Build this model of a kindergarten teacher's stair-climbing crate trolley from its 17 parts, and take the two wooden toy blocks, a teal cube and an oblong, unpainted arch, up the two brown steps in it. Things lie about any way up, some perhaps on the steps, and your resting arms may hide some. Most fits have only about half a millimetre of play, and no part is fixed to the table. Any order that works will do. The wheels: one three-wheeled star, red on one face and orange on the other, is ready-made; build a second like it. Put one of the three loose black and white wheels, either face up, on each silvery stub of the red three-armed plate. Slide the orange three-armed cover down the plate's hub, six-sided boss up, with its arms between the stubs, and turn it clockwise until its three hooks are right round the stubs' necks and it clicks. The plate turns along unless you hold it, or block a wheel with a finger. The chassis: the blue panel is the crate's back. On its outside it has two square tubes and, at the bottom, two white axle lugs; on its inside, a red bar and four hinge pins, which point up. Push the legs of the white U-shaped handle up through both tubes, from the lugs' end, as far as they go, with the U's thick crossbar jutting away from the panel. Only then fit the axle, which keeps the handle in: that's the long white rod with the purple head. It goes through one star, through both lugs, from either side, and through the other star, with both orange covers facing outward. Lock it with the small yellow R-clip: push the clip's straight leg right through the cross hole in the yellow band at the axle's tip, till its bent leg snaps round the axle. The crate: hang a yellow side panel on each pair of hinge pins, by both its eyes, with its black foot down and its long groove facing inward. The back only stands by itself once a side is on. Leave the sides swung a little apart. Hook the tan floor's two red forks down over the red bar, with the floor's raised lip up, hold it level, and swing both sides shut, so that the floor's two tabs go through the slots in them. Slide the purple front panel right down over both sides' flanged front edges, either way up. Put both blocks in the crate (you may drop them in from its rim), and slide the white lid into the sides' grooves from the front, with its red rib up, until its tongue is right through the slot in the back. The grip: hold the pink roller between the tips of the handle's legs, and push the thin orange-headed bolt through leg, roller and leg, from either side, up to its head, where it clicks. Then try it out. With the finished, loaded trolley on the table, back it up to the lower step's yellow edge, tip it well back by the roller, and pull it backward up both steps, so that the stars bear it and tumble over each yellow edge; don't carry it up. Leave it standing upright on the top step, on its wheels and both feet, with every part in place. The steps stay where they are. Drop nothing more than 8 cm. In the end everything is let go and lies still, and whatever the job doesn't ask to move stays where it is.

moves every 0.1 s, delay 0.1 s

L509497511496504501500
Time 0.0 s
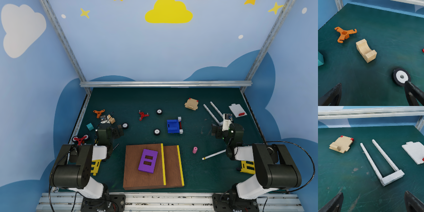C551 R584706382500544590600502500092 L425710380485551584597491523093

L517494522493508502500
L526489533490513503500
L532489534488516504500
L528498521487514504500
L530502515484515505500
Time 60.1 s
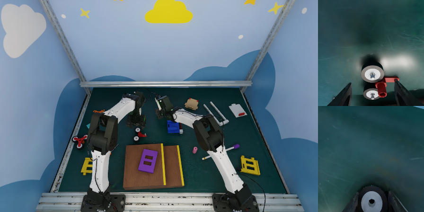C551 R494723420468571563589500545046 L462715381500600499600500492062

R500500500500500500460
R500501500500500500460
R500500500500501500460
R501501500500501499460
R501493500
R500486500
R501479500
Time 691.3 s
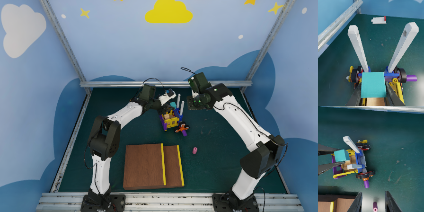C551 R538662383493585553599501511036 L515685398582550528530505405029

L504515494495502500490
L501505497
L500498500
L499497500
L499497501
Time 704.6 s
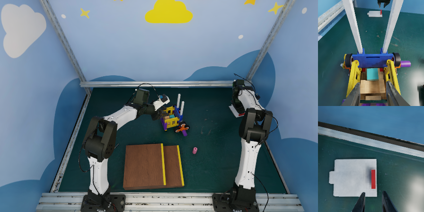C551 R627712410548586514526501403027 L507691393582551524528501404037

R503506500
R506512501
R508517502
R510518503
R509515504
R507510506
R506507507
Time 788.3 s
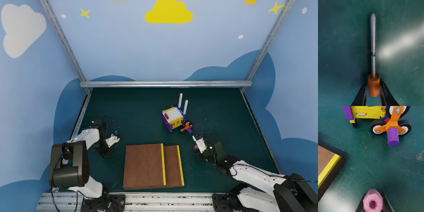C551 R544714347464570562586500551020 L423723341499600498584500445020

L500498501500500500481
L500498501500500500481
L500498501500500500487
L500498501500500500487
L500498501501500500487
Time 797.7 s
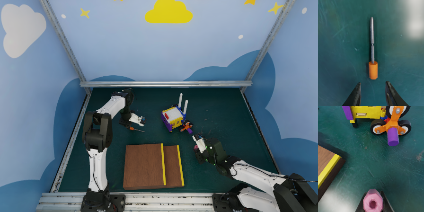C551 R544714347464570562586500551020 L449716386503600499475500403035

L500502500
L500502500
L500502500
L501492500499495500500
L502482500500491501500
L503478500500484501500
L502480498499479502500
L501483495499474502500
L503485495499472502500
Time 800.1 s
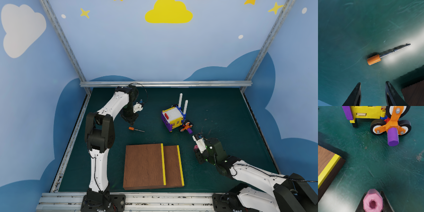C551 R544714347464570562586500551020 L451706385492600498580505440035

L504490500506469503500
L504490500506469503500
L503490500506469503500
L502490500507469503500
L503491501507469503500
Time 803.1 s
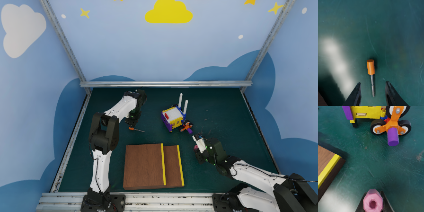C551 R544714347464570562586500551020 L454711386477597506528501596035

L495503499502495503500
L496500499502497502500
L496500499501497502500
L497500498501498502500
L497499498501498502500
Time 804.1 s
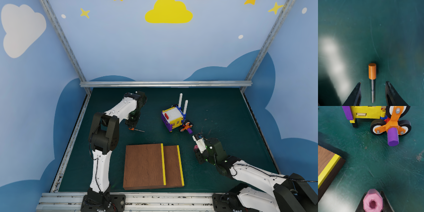C551 R544714347464570562586500551020 L453713385475596507524500597035

hold
hold
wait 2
L499507500
L497513501
L496518501
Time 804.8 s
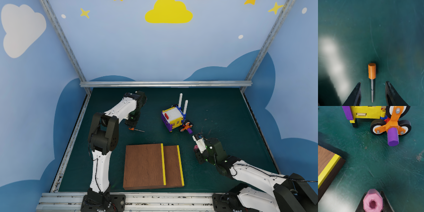C551 R544714347464570562586500551020 L453713385475596507524499597035

L496519502
L496517503
L495516504
L495515504
L494516503
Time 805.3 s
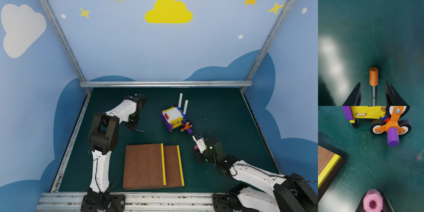C551 R544714347464570562586500551020 L452717385475596508523498597035

L495515502
L495516502
L495517502
L495518500497501501500
L495517499497501502500
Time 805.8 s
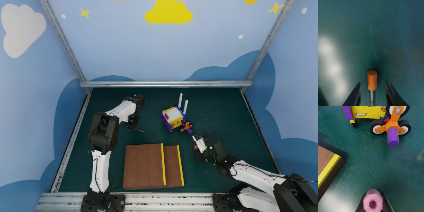C551 R544714347464570562586500551020 L452719386475596510523496597035

L495516499496501502500
L496514499496501502500
L496514499496501501500
L496514499496501501500
L496514499496501501500
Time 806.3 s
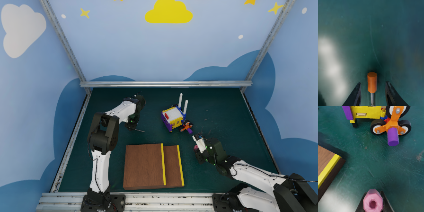C551 R544714347464570562586500551020 L451720386475596509523496597035

L497512499497501501500
L498507500
L500502501
hold
hold
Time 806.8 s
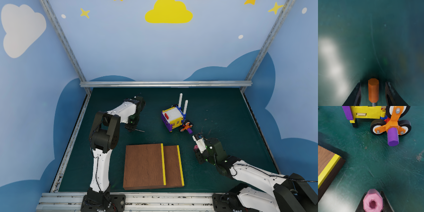C551 R544714347464570562586500551020 L451723386474596507524499597035

L500500500500500500484
L500500500500500500484
L500500500500500500491
hold
hold
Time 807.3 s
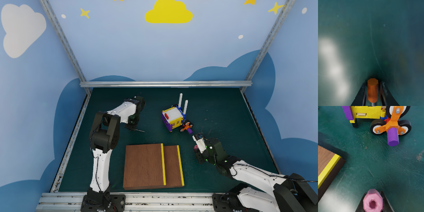C551 R544714347464570562586500551020 L451723386474596508524499597019

hold
L500500500500500500481
L500500500500500500481
L500500500500500500487
L500500500500500500487
L499500500500500500487
L500493499
L500487499
L500480499
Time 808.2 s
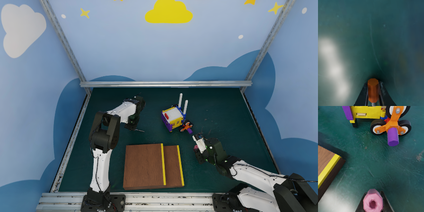C551 R544714347464570562586500551020 L451723386474596507524499597014

L500473500
L501475501
L500479500
L500483498
L500484499
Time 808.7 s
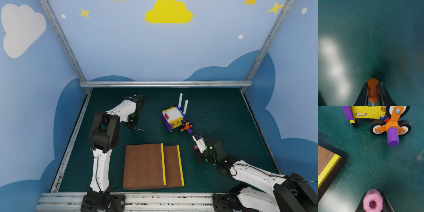C551 R544714347464570562586500551020 L451720386474596506524500597014

L500484500
L501484501
L501485502
L501487502
L501492501
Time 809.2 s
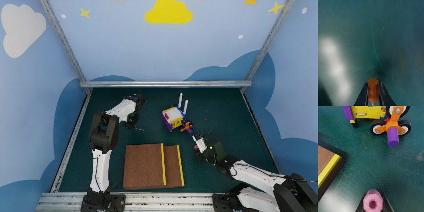C551 R544714347464570562586500551020 L451716386474596507524499597014

hold
L500502500
L500503500
L500503500
L500503500
L500503500
L500503500
L500503500
L500503500
L500502500
R498484505501502501490 L500502500
R496469509501504502490 L500503500
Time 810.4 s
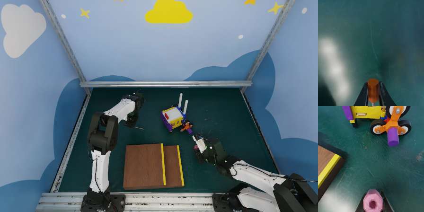C551 R544714347464570562586500551020 L451715386474596508524498597014

R494450519503510505490 L500502500
R494441527504515508490 L500502500
R496445529503520510490 L500502500
R499452529501523511490 L500502500
R499457530501524512490 L500502500
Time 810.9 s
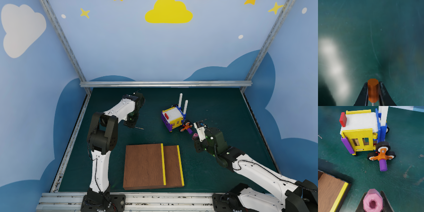C551 R541691358467560572593507537020 L451715386474596508524498597014

R499460531502524513490 L500502500
R499461531504524515490 L500502500
R498461531505524516490 L500502500
R497460531506524518490 L500502500
R496458532507524519490 L500502500
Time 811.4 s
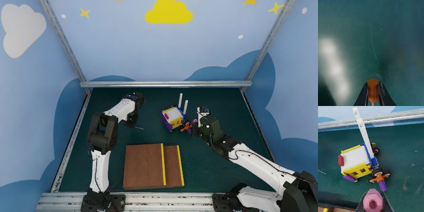C551 R539679369476553581597521514020 L451715386474596508524499597014

R497458531509523520490
R496458531510523521490
R496460529511522522490
R495460529512522523490
R496462527512521524490
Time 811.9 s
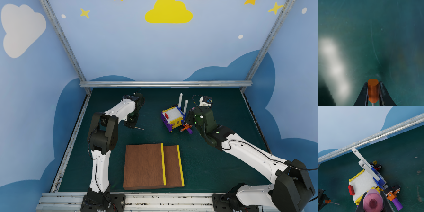C551 R536666380489542590590543491020 L450716386474596507524499597014

R496462526513521524490
R496464525513520525490
R496466524514520525490
R496469522514519525490
R496471521514519525490
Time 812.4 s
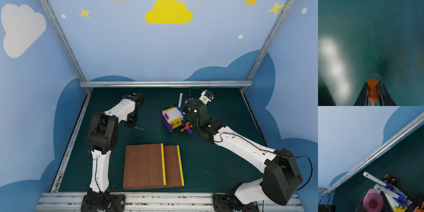C551 R534658389500529596572566480020 L450716386474596507524499597014

R496473519514518526490
R496475518514518526490
R497478516514517527490
R497481514514517527490
R497485513515516527490
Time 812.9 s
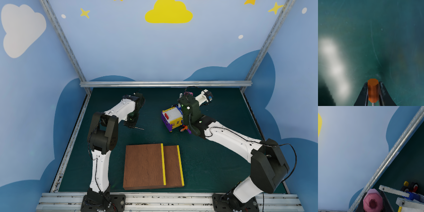C551 R532654396511518598546586479020 L450716386474596507524499597014

R496487512515516526490
R496492511515515526490
R497495510515515527490
R498502508514513525490
R498505506513512522490
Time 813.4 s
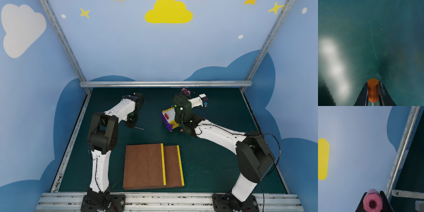C551 R530655400522509597520597486020 L451716386474596507524499597014

R498507504511510519490
R499505502509508515490
R500505500507506510490
R501505499505505506490
R500509499503503504490
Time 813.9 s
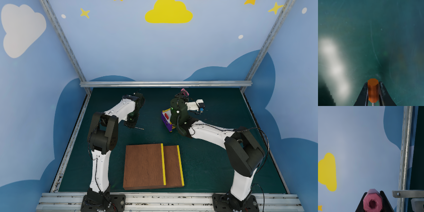C551 R529657402530503595500600497020 L451716386474596507524499597014

R499514498501503502490
R499518498
R499520498
R499518498
R499515498
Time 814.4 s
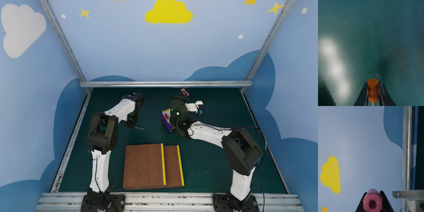C551 R529659402531501595496600500020 L451716386474596507524499597014

R499512498
R499512498
R499511498498501498490
R500508499
R501503500
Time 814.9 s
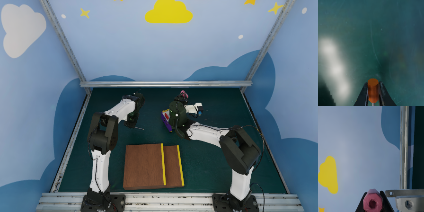C551 R529662401532502595497600498020 L451716386474596507524499597014

hold
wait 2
R501501501501500501490
R501503501501500503490
R501505501
R501507501
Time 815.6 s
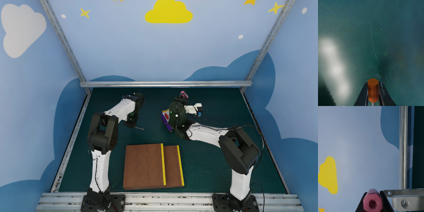C551 R529662401532502595496600499020 L451716386474596507524499597014

R501507501
R501506501
R501505502
R501505502
R501505501
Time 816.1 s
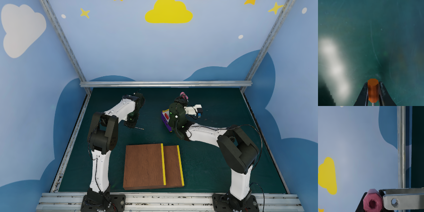C551 R529664401532502595495600499020 L451716386474596507524499597014

R501505501
R501504501
R501504501
R502503501
R501503501
